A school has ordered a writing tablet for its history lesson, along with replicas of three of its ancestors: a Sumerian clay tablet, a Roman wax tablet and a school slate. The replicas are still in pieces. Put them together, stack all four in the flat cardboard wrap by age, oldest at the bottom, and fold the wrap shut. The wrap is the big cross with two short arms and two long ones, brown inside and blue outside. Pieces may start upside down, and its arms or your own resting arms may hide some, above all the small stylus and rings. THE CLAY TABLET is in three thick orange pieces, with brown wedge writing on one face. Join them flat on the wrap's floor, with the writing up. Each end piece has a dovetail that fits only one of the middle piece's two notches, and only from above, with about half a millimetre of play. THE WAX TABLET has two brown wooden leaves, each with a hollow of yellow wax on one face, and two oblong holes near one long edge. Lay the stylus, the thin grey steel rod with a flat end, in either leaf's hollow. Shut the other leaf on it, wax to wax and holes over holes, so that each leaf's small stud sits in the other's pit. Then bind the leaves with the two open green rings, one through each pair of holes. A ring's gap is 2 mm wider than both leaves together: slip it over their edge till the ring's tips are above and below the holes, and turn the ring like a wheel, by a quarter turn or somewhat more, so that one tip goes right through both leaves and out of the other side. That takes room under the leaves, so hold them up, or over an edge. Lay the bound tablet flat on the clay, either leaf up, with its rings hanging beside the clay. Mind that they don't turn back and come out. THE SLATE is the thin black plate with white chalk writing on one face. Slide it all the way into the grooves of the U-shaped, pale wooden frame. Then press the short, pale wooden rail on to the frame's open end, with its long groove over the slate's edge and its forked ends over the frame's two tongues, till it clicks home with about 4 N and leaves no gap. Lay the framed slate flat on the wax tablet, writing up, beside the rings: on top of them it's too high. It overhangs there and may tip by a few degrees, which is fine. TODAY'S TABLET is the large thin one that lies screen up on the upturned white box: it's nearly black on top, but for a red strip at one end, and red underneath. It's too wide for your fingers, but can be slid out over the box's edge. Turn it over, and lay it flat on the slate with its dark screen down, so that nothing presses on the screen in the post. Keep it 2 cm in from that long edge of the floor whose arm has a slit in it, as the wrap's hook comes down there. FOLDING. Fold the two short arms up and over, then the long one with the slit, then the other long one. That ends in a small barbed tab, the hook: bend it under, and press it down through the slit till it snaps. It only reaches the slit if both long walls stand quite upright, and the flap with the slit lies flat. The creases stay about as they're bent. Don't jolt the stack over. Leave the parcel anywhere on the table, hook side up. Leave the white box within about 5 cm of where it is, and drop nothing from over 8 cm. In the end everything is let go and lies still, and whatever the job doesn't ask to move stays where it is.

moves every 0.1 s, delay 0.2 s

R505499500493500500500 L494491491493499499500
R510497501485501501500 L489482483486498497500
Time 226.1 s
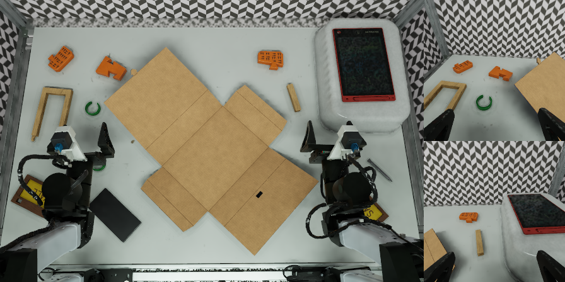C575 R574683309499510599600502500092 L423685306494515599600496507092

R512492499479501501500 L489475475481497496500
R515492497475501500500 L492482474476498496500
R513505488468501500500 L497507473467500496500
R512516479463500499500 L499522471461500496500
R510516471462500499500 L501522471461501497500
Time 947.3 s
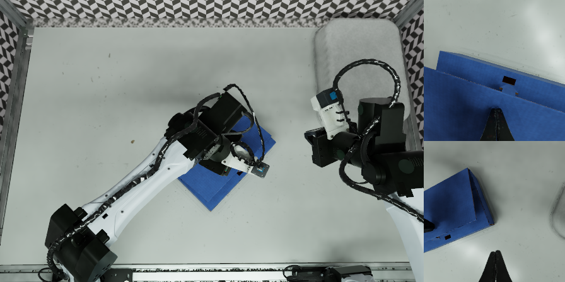C575 R555671297462582543589519541000 L516688285540591495455515412000

L496512492494502504500
L495506493495501503500
L495501494496501502500
L496499494497501501500
L496499495497500501500
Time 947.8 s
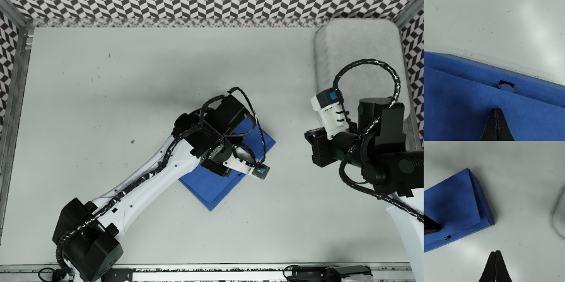C575 R555671297462582543589519541000 L516693284537592491453511412000

L497499495497500501500
L497499495497500501500
L497499495
L497499495
L497499495
L497499495
L498499497
L500498499
L501498501
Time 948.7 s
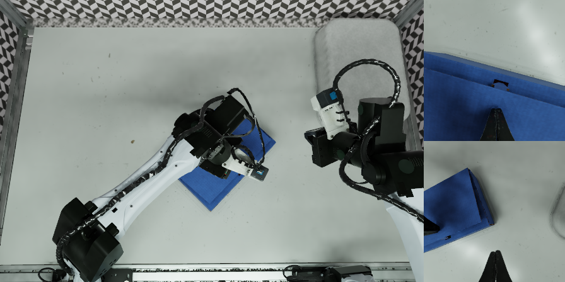C575 R555671297462582543589519541000 L515693283536593489453508412000

L501498501
L501498501
L501498501
L501498501
L501498501
L507497498
L514496494
L513502495
L511509498
L505514503
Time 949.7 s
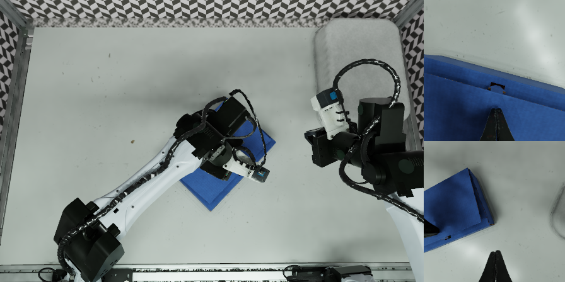C575 R555671297462582543589519541000 L517693280535593487452506413000

L503520504
L503524504
L503524505
L502520504
L501517504
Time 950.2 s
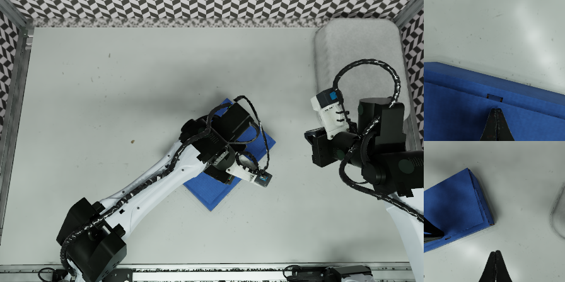C575 R555671297462582543589519541000 L518697280536592487452507413000

L500518503
L499518503
L498518503501499502500
L498518503501499503500
L497518503501499503500
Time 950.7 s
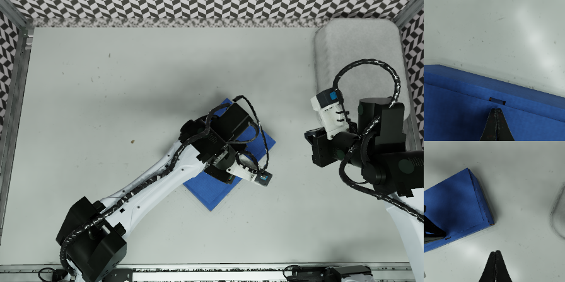C575 R555671297462582543589519541000 L519697280539591487452508413000

L497518503501499503500
L497518503501499503500
L497518503501499503500
L497518503501499503500
L497518503501499503500
L497518503501499503500
L497518503501499503500
L497518503501499503500
L497518503501499503500
L497518503501499503500
L497518503501499503500
L497518503501499503500
L497518503501499503500
L497518503501499503500
L497518503501499503500
L497518503502499503500
L497518503501499503500
L497518503501499503500
L497518503501499503500
L497509503501499503500
L497501503501499503500
L497493503501499503500
L498485504502499503500
L498485504503499502500
L499489505503499501500
L499495504503499501500
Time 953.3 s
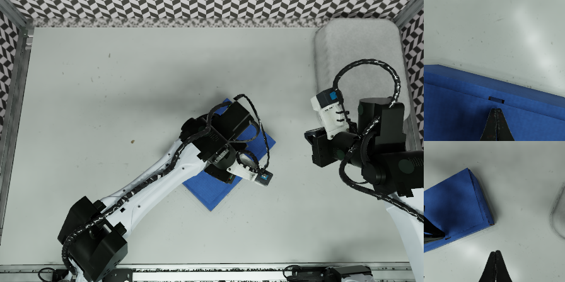C575 R555671297462582543589519541000 L519694280538592486452506413000

L499495505504499501500
L501495506504499500500
L501494507504499500500
L501494507504499500500
L502494507505499500500
L502495507505499500500
